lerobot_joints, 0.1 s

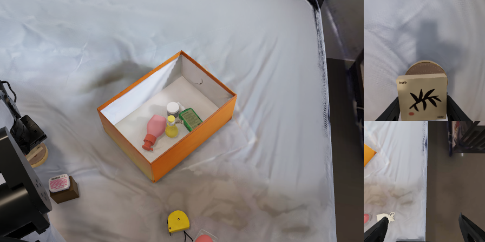R joints -13 77 100 -85 -6 -12, 276 -275 322, 48 0 -88, 2 -100 1, 92. L joints 41 109 75 -44 -2 -16, 292 496 60, 14 18 -97, 84 -54 2, 56. Camera -13 50 815, 51 9 -85, 17 -98 0
{"right_j1.pos": -12.5, "right_j2.pos": 77.3, "right_j3.pos": 99.8, "right_j4.pos": -84.6, "right_j5.pos": -5.6, "right_j6.pos": -12.3, "right_grip.pos": 100, "left_j1.pos": 41.2, "left_j2.pos": 108.5, "left_j3.pos": 75.2, "left_j4.pos": -44.1, "left_j5.pos": -2.2, "left_j6.pos": -16.3, "left_grip.pos": 61}

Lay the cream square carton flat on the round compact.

{"right_j1.pos": -12.5, "right_j2.pos": 77.3, "right_j3.pos": 99.8, "right_j4.pos": -84.6, "right_j5.pos": -5.6, "right_j6.pos": -12.3, "right_grip.pos": 100, "left_j1.pos": 41.9, "left_j2.pos": 110.7, "left_j3.pos": 74.6, "left_j4.pos": -40.1, "left_j5.pos": -0.5, "left_j6.pos": -14.2, "left_grip.pos": 36}
